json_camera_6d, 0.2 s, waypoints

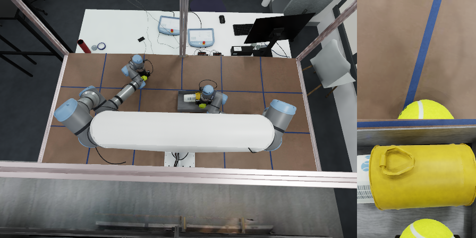R 217 -129 1612, 0 29 96, 100 1 -1, 68. L -338 -400 1745, 0 30 95, 98 -21 7, 67. Camera 1581, 0 -29 -96
{"right": {"position": [0.217, -0.129, 1.612], "rotation": [0.015, -0.957, 0.290, 1.000, 0.014, -0.005], "gripper": 0.068}, "left": {"position": [-0.338, -0.400, 1.745], "rotation": [-0.220, -0.931, 0.291, 0.975, -0.210, 0.067], "gripper": 0.067}}

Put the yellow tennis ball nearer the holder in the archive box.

{"right": {"position": [0.218, -0.117, 1.648], "rotation": [0.018, -0.957, 0.291, 1.000, 0.016, -0.007], "gripper": 0.028}, "left": {"position": [-0.338, -0.400, 1.745], "rotation": [-0.220, -0.931, 0.291, 0.975, -0.210, 0.067], "gripper": 0.027}}
